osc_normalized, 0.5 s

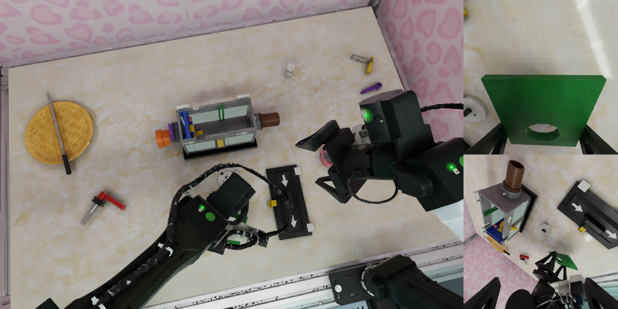R 264 -180 211, 30 46 -83, -80 -35 -49, 86. L 197 21 47, 2 -9 -100, -87 49 -6, 70. Camera 156 3 767, 27 -6 -96, -21 -98 0

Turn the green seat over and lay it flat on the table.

[0.000, 0.000, 0.000, 0.000, 0.000, 0.000, -0.84, 0.144, -0.007, 0.118, -0.382, -0.112, 0.310, -0.24]
